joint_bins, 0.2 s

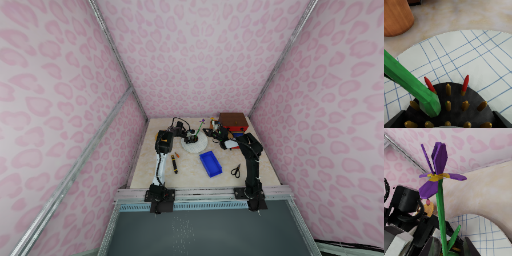R joints 21 123 59 57 -28 40, 485 -36 123, 65 75 -10, 50 -53 -69, 29. L joints -13 139 99 -29 57 74, 460 58 25, 0 -86 -52, -99 7 -11, 76. Camera -134 87 887, 64 -1 -77, -2 -100 -1

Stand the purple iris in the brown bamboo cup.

128 130 131 127 126 129 78 128 129 127 128 127 129 175
